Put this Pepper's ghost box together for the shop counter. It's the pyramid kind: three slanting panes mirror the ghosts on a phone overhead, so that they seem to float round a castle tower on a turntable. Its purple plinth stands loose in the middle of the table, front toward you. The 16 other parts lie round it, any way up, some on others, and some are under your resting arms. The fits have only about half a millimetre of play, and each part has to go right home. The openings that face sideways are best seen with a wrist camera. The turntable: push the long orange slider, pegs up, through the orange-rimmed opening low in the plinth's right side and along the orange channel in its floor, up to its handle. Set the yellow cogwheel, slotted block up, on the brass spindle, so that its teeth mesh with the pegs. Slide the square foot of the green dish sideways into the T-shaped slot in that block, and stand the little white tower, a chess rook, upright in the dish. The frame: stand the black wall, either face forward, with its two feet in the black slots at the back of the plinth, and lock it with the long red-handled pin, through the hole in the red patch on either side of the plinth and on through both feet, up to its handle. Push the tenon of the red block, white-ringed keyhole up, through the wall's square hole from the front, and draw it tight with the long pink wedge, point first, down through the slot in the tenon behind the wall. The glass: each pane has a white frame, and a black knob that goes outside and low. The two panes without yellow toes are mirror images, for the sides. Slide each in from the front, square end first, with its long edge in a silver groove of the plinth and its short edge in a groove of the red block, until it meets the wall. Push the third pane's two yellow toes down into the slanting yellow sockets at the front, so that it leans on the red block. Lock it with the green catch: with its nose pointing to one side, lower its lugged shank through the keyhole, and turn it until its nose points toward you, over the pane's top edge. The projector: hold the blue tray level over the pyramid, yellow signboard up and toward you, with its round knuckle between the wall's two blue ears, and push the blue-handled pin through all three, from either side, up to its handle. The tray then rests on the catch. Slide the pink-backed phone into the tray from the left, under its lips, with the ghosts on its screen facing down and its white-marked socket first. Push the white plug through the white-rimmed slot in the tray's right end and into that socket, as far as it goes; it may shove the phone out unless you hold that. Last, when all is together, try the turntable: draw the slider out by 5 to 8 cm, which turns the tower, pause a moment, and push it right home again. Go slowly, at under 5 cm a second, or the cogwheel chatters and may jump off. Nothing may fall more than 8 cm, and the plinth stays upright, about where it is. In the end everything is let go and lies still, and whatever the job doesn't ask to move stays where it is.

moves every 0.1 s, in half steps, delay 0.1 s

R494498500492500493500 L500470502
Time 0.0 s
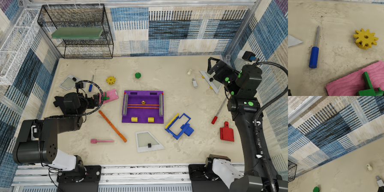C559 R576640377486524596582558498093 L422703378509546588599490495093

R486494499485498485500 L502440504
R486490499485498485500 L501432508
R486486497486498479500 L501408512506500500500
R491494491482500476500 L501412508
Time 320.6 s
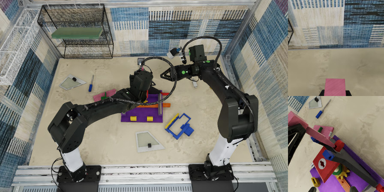C559 R520672386419554524556556561035 L494667391502529596600501498018

L498524500
L498530498
L498534498
L498538496
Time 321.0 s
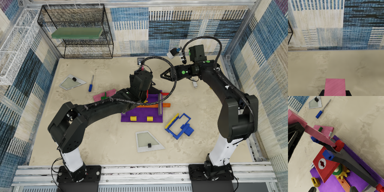C559 R520672386419554524556556561035 L494667391502528596600500498018

L498538498
L498536498
L498534498
L498536498
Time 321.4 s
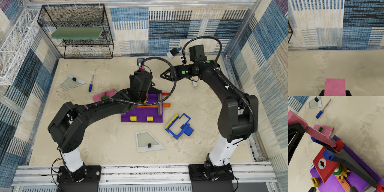C559 R520672386419554524556556561035 L494667391502527596600499498018

L498536498496500504490
L498532498
L500524500
L500518500
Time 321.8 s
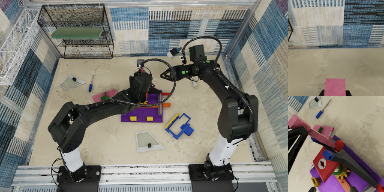C559 R520672386419554524556556561035 L494669391502528596600500498018

L500512500
L500506500
hold
hold
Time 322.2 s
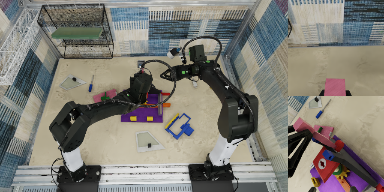C559 R520672386419554524556556561035 L494671391502529596600501498018

hold
L498506502
L498512504
L498516504
L498518504
L496516504
L496516504500500496490
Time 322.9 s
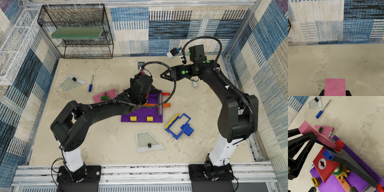C559 R520672386419554524556556561035 L494674391502529596600501498018

L496514504
L498516504
L498516504
L498516504
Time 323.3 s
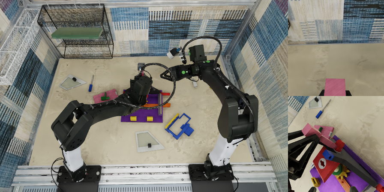C559 R520672386419554524556556561035 L494676391502529596600500498018

L498516506
L498516506
L498516504
L498518504
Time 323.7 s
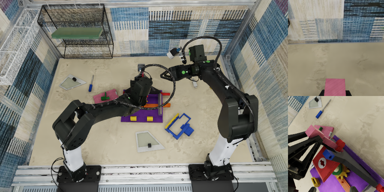C559 R520672386419554524556556561035 L494677391502529596600500498018

L498514504
L498514504
L498514504
L498514504
L498514504
L500514502
